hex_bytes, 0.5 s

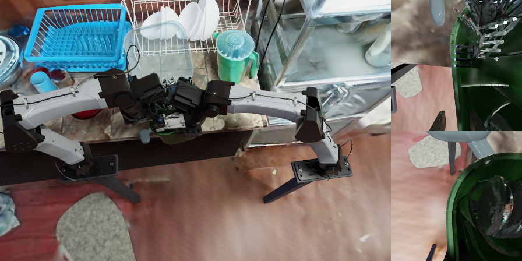R -61 777 329, -46 89 -7, -24 -5 97, 6. L -168 753 372, 7 98 21, 96 -12 25, 26. Camera 930, -1 92 39, 100 1 0

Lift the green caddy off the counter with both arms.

7397A98D58B776A858FFF80F81480E7F58017EBB72
